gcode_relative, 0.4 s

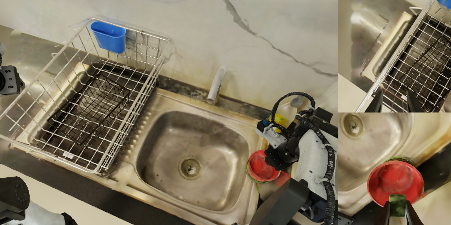R 254 -376 256, 11 8 -99, 50 -87 -2, 21. L 359 385 459, 51 12 -85, 24 -97 0, 34. Camera 0 -60 948, 51 3 -86, 5 -100 0

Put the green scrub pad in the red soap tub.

T1 G91 G1 X-0.9 Y0.3 Z-32.4 A0.1 B0.1 C0.0 S16.5
T2 G91 G1 X0.0 Y0.0 Z0.0 A0.0 B0.0 C0.0 S33.7
